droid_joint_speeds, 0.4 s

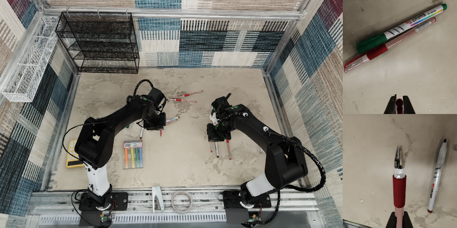R joints 22 88 61 -57 -14 23, 248 -167 85, -1 25 -97, -1 -97 -25, 8. L joints -31 107 80 -50 14 -32, 315 65 74, 3 -31 -95, -2 -95 31, 9. Camera -142 30 980, 51 -2 -86, -2 -100 1

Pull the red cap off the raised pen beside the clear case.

[-0.11, 0.12, -0.33, 0.43, 0.24, -0.11, 1.00, -0.26, 0.01, -0.43, 0.12, -0.32, -0.22, 1.00]
